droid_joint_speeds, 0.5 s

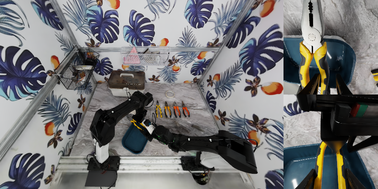R joints 65 85 30 30 9 5, 199 48 107, 52 74 -44, 81 -59 -3, 51. L joints -40 111 95 -81 3 -101, 249 76 114, -12 4 -99, 86 -50 -13, 26. Camera -53 60 802, 62 0 -78, 0 -100 0

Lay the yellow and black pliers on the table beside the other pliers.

[0.00, 0.00, 0.00, -0.02, -0.02, 0.00, 0.90, 0.00, 0.01, 0.00, 0.00, 0.00, -0.01, 0.73]
